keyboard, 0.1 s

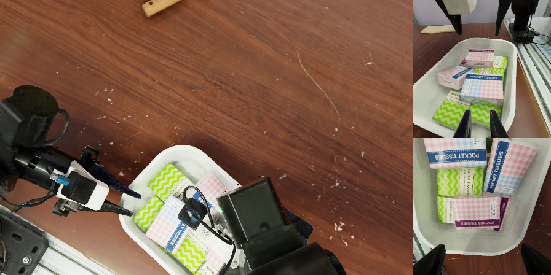R 61 665 -21, -6 100 7, 56 -3 83, 87. L -116 695 49, 87 31 -39, -43 6 -90, 20. Camera 774, 0 98 21, 100 0 0

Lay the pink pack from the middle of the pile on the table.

R> a2 f1 w1
